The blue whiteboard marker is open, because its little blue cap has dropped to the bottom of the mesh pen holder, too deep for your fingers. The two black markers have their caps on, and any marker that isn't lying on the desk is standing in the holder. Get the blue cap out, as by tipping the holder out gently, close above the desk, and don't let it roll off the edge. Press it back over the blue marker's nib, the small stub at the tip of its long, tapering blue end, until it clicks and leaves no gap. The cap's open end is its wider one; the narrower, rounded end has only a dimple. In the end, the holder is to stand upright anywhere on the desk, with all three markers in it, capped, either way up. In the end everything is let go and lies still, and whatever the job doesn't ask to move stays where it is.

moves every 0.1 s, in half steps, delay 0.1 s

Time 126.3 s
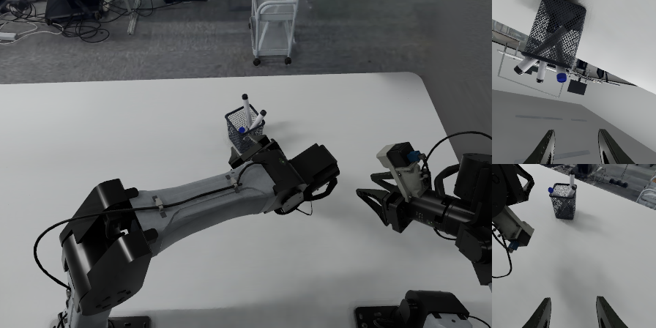C561 R559634311443556560573501568045 L499636339460541582421531447042

L505490489
L505490489
L505490489
L503490490
L501494494
hold
L498504498
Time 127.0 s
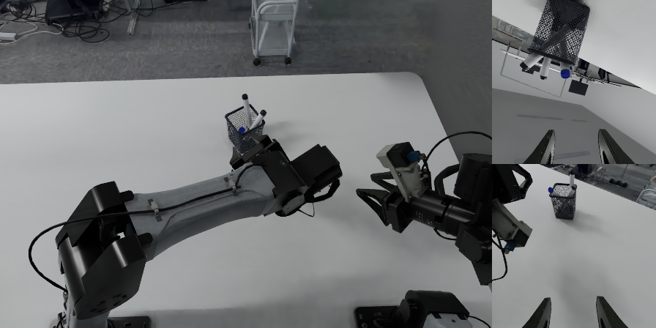C561 R559634311443556560573501568045 L500634338462541583421533448042

L498504498
L498504498
L498504498
hold
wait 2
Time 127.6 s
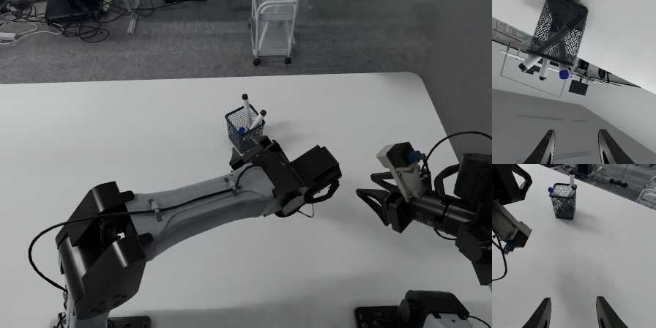C561 R559634311443556560573501568045 L500635338462541583421532448042

hold
hold
hold
hold
